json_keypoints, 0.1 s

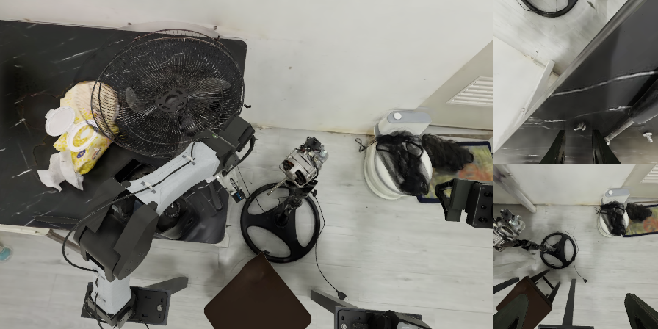R 277 -349 312, 47 3 -88, 3 -100 -2, 92. L 376 130 18, 20 16 -97, -63 78 0, 27. Camera 134 23 820, 30 3 -95, 9 -100 0
{"right": {"points": [221.1, -352.5, 418.0, 275.5, -293.2, 312.8, 278.8, -405.3, 311.1]}, "left": {"points": [351.6, 110.9, 133.8, 361.1, 148.8, 17.9, 390.9, 112.0, 17.9]}}

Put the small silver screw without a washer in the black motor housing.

{"right": {"points": [221.0, -352.5, 418.2, 275.5, -293.2, 313.0, 278.8, -405.3, 311.3]}, "left": {"points": [349.8, 108.1, 129.9, 358.3, 146.4, 14.0, 387.8, 108.9, 13.6]}}
